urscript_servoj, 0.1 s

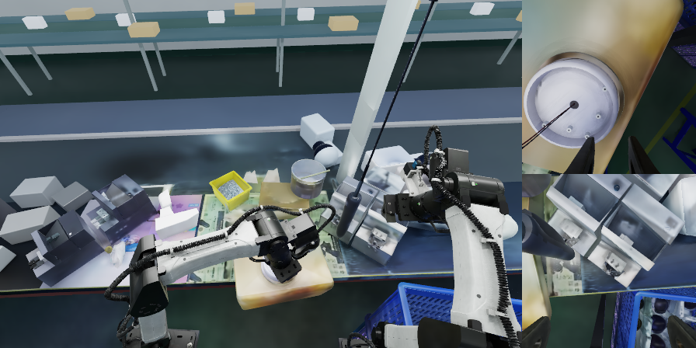R joints -12 77 98 -84 -5 -12, 273 -353 305, 46 -1 -89, 1 -100 1, 94. L joints -65 105 98 -71 -1 -7, 168 -44 169, 11 -18 -98, -85 -53 0, 28. Camera -129 -4 849, 70 5 -71, 5 -100 -2
servoj([-0.2144, 1.3417, 1.7068, -1.4668, -0.0942, -0.2040]) # right
rq_move(0) # right
servoj([-1.1399, 1.8353, 1.7146, -1.2336, -0.0240, -0.1234]) # left
rq_move(180) # left

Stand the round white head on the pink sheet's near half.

servoj([-1.1426, 1.8526, 1.6249, -1.1225, -0.0268, -0.1281]) # left
rq_move(182) # left
